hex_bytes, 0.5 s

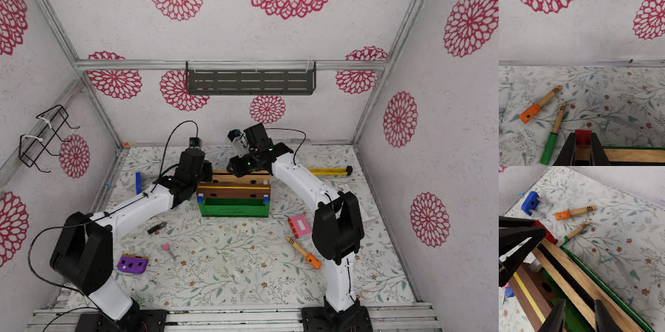R -63 671 554, -61 70 38, 70 25 67, 30. L -176 679 575, 3 51 86, 100 -2 -3, 15. Camera 881, -1 77 64, 100 1 0

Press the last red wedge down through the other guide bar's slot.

800800800800800800ABA75C8048417F97D582CFFF
